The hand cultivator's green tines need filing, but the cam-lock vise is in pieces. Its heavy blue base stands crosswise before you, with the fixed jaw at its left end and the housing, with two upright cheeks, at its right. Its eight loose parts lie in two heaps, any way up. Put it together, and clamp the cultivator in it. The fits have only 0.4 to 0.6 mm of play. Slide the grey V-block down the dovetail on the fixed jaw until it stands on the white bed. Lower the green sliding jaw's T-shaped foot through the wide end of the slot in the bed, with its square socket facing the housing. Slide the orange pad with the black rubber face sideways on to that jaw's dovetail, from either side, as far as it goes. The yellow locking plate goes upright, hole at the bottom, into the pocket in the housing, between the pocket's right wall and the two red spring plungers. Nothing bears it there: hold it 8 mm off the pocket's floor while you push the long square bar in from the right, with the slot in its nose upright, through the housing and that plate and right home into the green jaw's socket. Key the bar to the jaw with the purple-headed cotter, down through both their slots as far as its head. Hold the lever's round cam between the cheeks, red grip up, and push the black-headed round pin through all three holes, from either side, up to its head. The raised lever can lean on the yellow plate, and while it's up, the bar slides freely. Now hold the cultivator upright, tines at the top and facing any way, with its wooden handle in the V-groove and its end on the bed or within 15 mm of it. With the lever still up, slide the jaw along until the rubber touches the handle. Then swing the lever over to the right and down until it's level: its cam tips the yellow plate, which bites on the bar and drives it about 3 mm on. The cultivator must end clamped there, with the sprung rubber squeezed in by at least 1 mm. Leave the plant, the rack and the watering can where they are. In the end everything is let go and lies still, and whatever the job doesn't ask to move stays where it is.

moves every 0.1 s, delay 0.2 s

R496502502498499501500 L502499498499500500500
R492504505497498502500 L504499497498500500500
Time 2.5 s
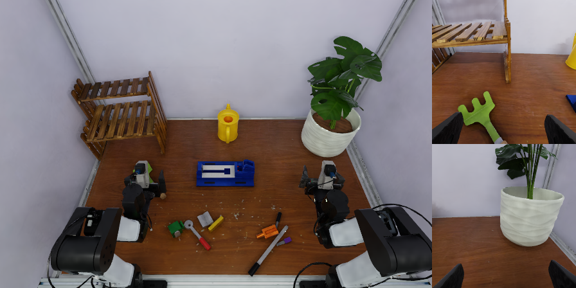C551 R588684370513502599599494487091 L434694373498521598600501502091

R481509510492496504500 L510497492495501500500
R469510514489493507500 L515495489493502500500
R461512514486492509500 L518495485490501500500
R460516510483493509500 L517500483487500501500
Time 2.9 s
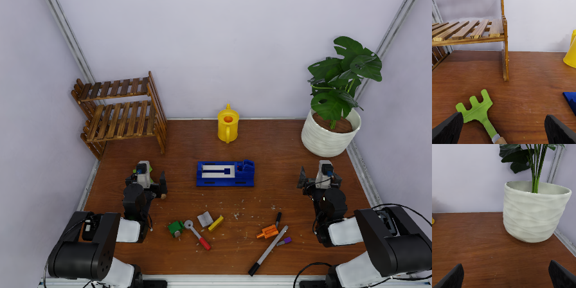C551 R583687373508509599600496492091 L437693371501523597600501499091

R470517506484496507500 L512505486487499501500
R470518501482497506500 L511506486486499501500
R467516497480497506500 L513506484484499502500
R471510496484497505500 L511503486487499501500
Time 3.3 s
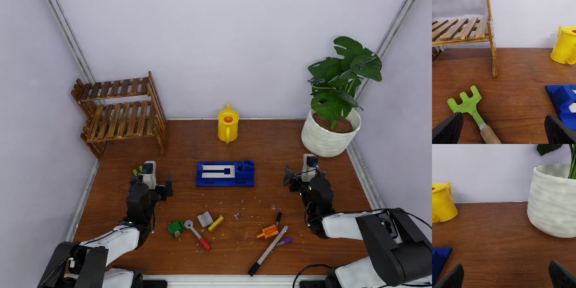C551 R572690376499522598600502500091 L443691367504530595600501496091

R471508491483498504500 L514499483487499501500
R470511486481498503500 L515501480484498502500
R475508487484499502500 L513500483486499502500
R476504483484499501500 L514497480486498502500
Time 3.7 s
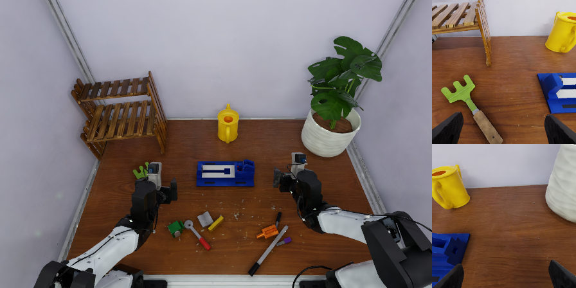C551 R561693375492538592600507506091 L449691363506542591600501493091

R477503477482499500500 L515499476483498502500
R481500480485500500500 L513500479486498502500
R482496476485500499500 L515496477485498502500
R485498470484500497500 L516497472483498503500
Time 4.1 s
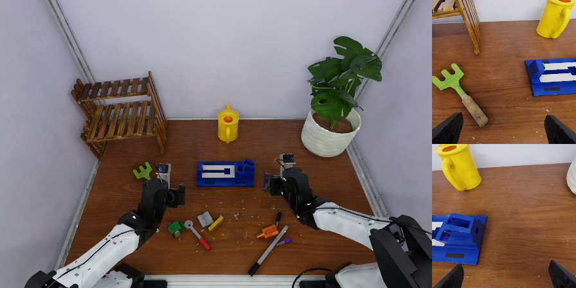C551 R551695370487552584599510509091 L457689357509554584599501489091

R487497472486500497500 L515496475485498503500
R490493469486500496500 L516495474483498503500
R494492466486501495500 L514500471481498505500
R495491467487501495500 L514499472482498505500
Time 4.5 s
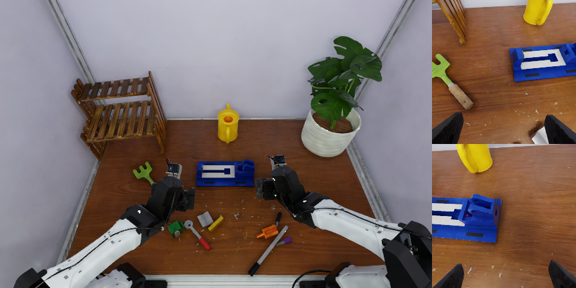C551 R544694362484564575599511512091 L465686350512564576599499485091

R498488463487501494500 L515497471483499504500
R503488461487502493500 L511498473484497505500
R505487462488502492500 L509498475485498505500
R508487466490502492500 L505498480488497504500
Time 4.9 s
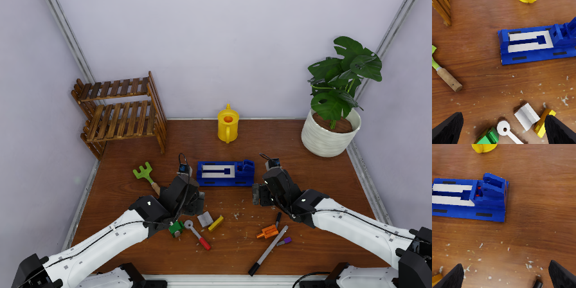C551 R539691351485575565599508513091 L474685342512578562599499483091

R512489472492502492500 L499499485491497504500
R513490476494502493500 L498499488493498503500
R512490480496502494500 L499499491495499503500
R509489484497502495500 L500498492496499502500
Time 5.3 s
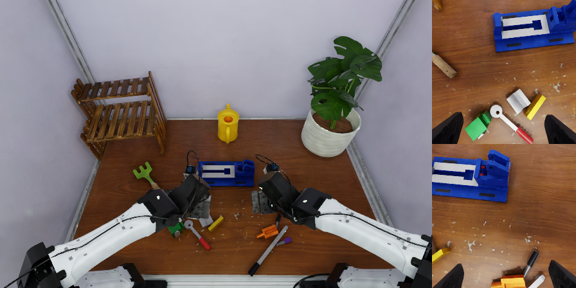C551 R539688342489582557599504513091 L476684338509583554599500484091

R507490488498502496500 L501498494497499502500
R507490490499502497500 L500497496
R507490491500502497500 L499497497
R507488491500501497500 L498497498
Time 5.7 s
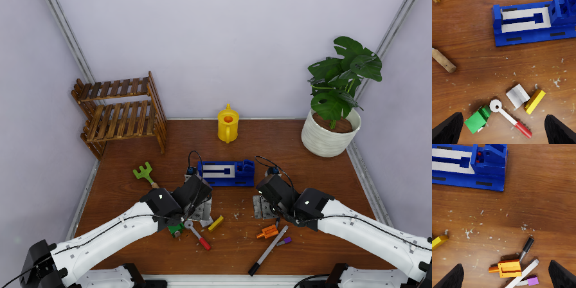C551 R540687337492584553599502513091 L477685336508585552599500484091

R506487492501501497500 L499497498
R506488495 L499497499
R506490497 L499497499
R505491499 L498499499
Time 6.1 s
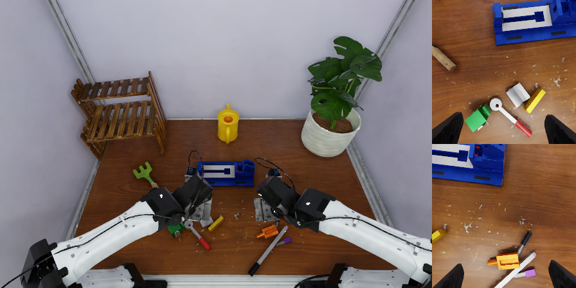C551 R541686335493585552599500514091 L477684336508585552599500485091

R504491500 L499499500
R503491501 L499500500
R503491501
R503492501
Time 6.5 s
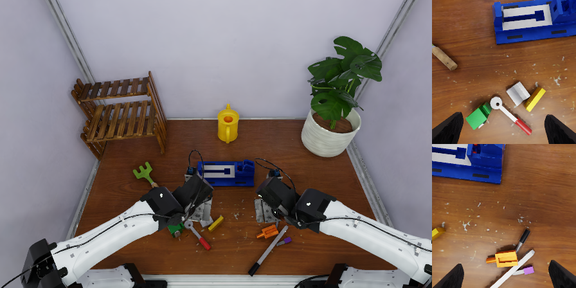C551 R542686334494586551599499513091 L477684336507586551599501485091

R502495500
R502498500
hold
hold
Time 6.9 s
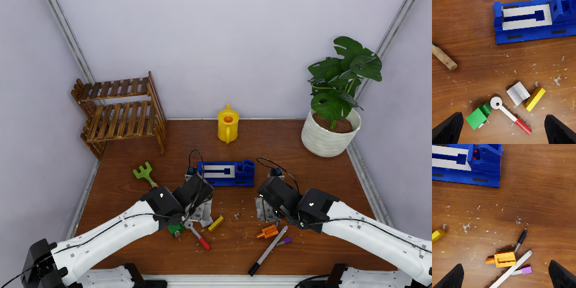C551 R542684335495584553599499512091 L477684336507586551599501485091

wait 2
L498500503501502499500
L497501505502504498500
L494503509503510497500
L491505513504515495500
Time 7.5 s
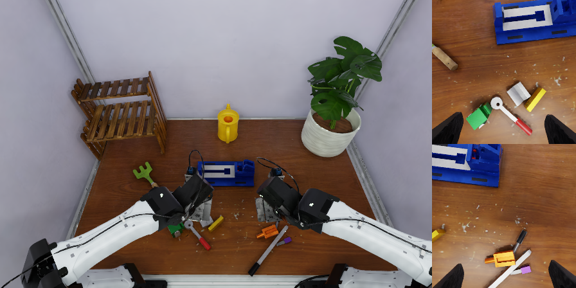C551 R543684335495585553599498512091 L477684336507585552599501484091

R493503501498499500500 L490507516505521494500
R486505501496498499500 L493506519507526493500
R473512502493495498500 L498504519508528492500
R464518501489493497500 L502502519509529492500
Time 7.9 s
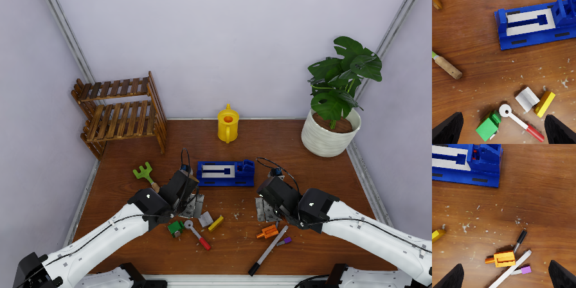C551 R542684335495584553599498512091 L470686340513584553597499477091

R465520499488493497500 L506499515509527492500
R463520498488492498500 L507498513509526492500
R462520496487491498500 L507498512509525492500
R458522496486490497500 L505498513509524492500
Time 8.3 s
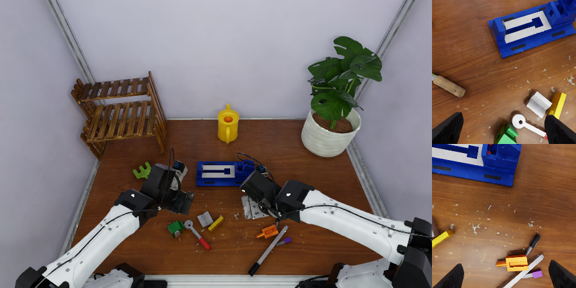C551 R531688338496589546598496518091 L466688347529580553590496457091

R468520495488492497500 L506499509508520494500
R470521493488492497500 L506501508507520494500
R469521493487491496500 L505502509507521494500
R461523495485490495500 L501503511507522493500
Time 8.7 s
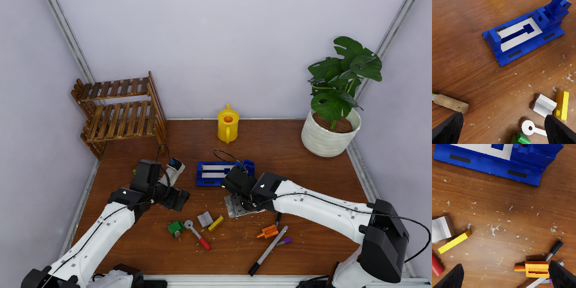C551 R520692339495592538597496524091 L464688350538576553584495446091

R470521493487491496500 L503501508507518493500
R473523490486491495495 L504497508508520493500
R472523489486491495495 L504495510510521492500
R464525492485490495493 L500497513510522492500
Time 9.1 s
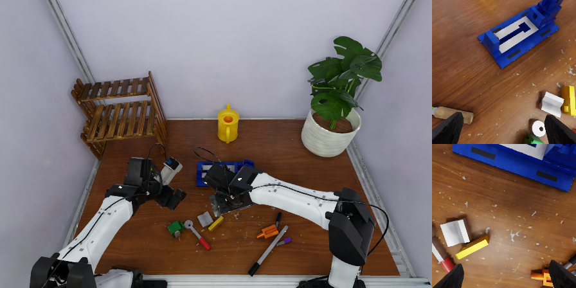C551 R508697340495596528595496532089 L462690354548573548575494434091

R464528491484490494493 L499494516511523491500
R471527489484490493493 L501489515512523491500
R478523488485491494493 L503488513512522491500
R487519486487493494493 L504489506510519491500
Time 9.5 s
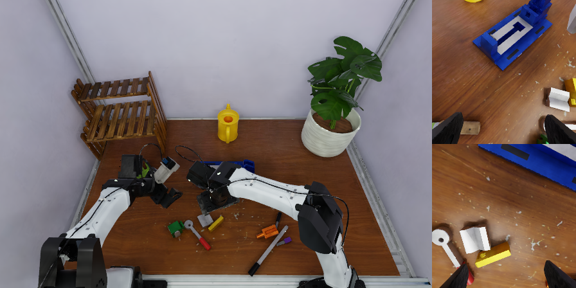C551 R494702343495598519592497539079 L458693359558569543564494424091

R492518485488494494493 L504492503508517491500
R493518486489494494493 L504493502507515492500
R494518486490494494493 L503493502506513492500
R495518487490495495495 L503493501505512492500
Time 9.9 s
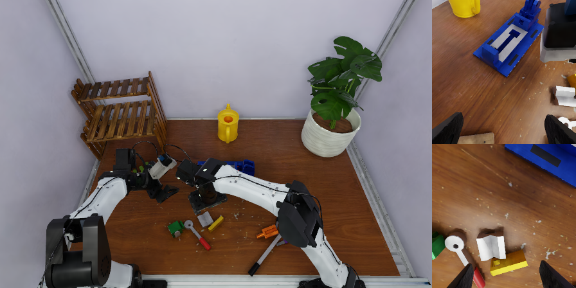C551 R488704343495599513590499543070 L457692362565565540554497416091

R497517487491496495500 L503493500505511492500
R498516487491496495500 L503493499504509492500
R498516487491496495500 L503493499504509492500
R497516487491496495500 L503494500503509492500
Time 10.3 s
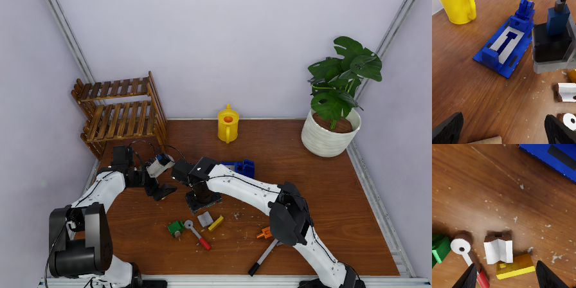C551 R485706343497600509589499545064 L456693364569562536547499412091

R499516487492496495500 L503494501503508492500
R502515487493497496500 L504493498502506493500
R505514487493497496500 L505493496502505493500
R505513488494498496500 L505492496502504493500
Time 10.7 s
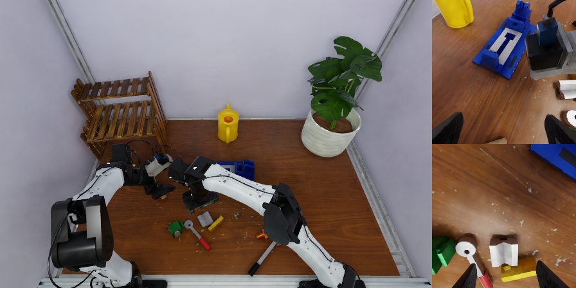C551 R483707343497600507588499547064 L455693365572561534543500410091

R505513488494498496500 L505492497501503493500
R505513488494498496500 L504492497501503493500
R504513490494498496500 L504493498501502494500
R504512492495498497500 L503495499501502495500
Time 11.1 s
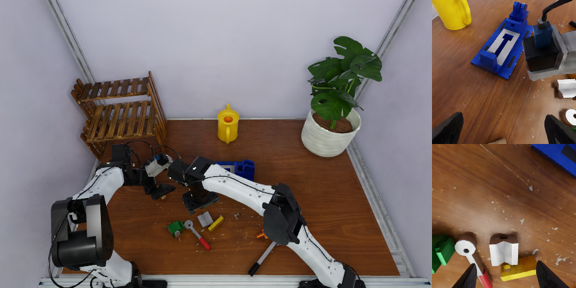C551 R483707342498600506588499547064 L456693364573560533541500409091

R503508495497499498500 L503497499500501497500
R501502498
hold
R499498501
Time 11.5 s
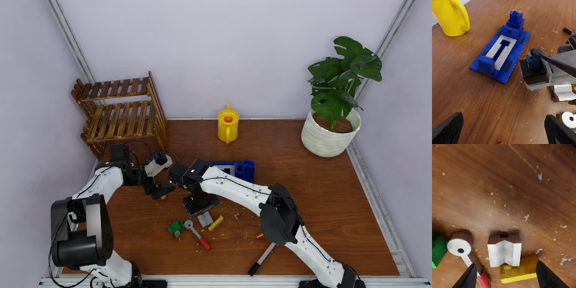C551 R484711340501600501587499549064 L457691364576556532539499408091

R499498501
R500498501
R499498501
R499498501
R499497501
R499497501
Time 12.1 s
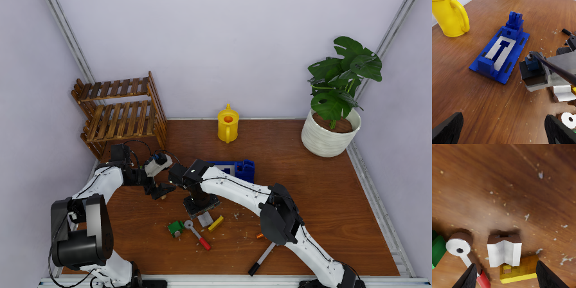C551 R485711340501600501587499549064 L457691364577556532539499408091

R499497501
R499502501
R499507500
R499513500500499501500
R497513501
R496511502501499502500
R495507502502499503500
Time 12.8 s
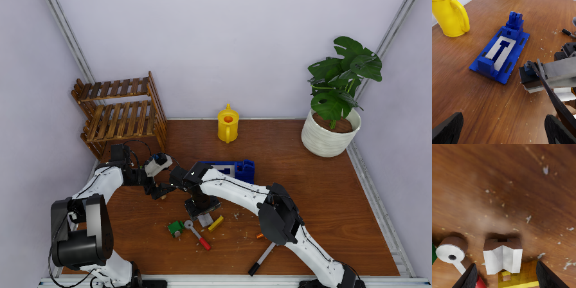C551 R486716339503600500587498549064 L457691364577556532539499408091

R496506502
R496506502
R495503503502499502500
R495503503502499503500
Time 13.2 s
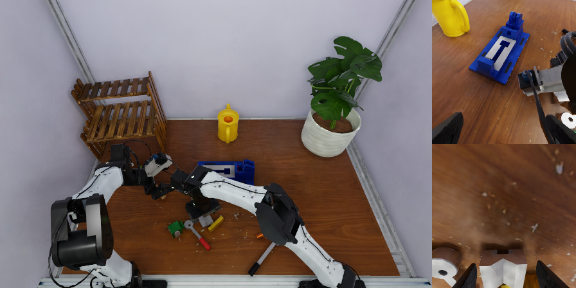C551 R486720339503600500587498550064 L457691364577556532539499408091

R496502502
R498504501
R497502502
R498502501
